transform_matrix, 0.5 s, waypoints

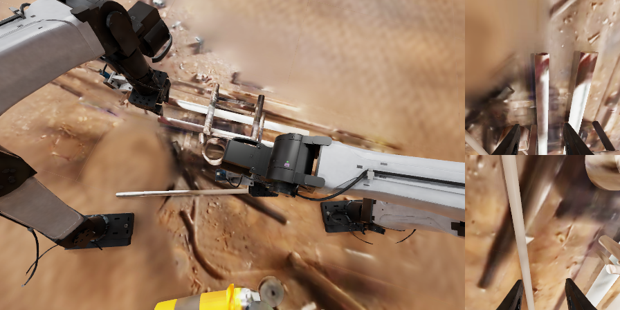R 117 -81 88, 1 2 -100, 100 -6 1, 46. L 341 190 121, -2 0 -100, 96 -29 -2, 46. Camera 76 8 554, 24 -5 -97, -5 -100 3
right matrix: 0.058 0.998 0.006 0.117 0.998 -0.058 0.016 -0.081 0.016 0.005 -1.000 0.088; gripper: 0.046
left matrix: 0.290 0.957 -0.021 0.341 0.957 -0.290 0.002 0.190 -0.004 -0.020 -1.000 0.121; gripper: 0.046

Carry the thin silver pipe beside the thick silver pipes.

right matrix: 0.042 0.999 0.003 0.093 0.999 -0.042 -0.012 -0.039 -0.012 0.003 -1.000 0.072
left matrix: 0.284 0.959 -0.010 0.342 0.959 -0.283 0.022 0.193 0.018 -0.016 -1.000 0.123
